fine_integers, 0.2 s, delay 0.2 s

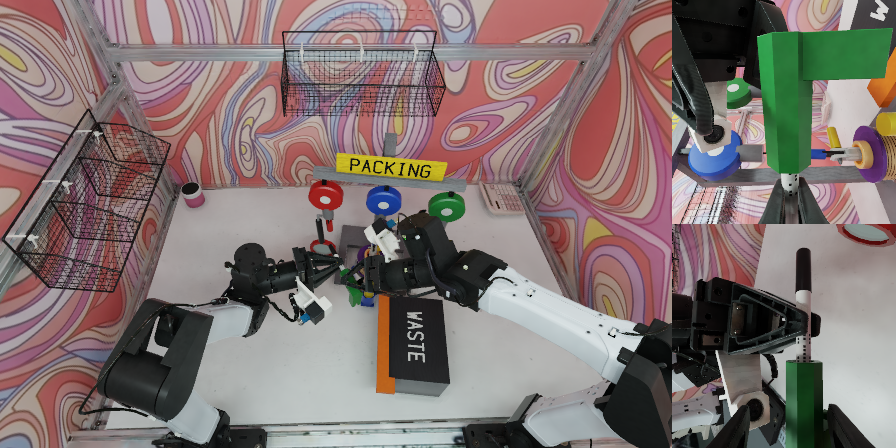R 255 23 229, 20 80 -57, 27 -60 -75, 51. L 309 53 212, 26 -97 -1, -2 1 -100, 9. Camera -114 67 872, 63 -1 -78, -2 -100 0
25507,2294,22901,-21949,-1881,-3752,5086,30936,5349,21212,-2937,20949,-20777,888

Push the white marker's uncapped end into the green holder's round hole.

25725,2445,21606,-22105,-1665,-3760,1144,30888,5323,21196,-2949,20959,-20776,0
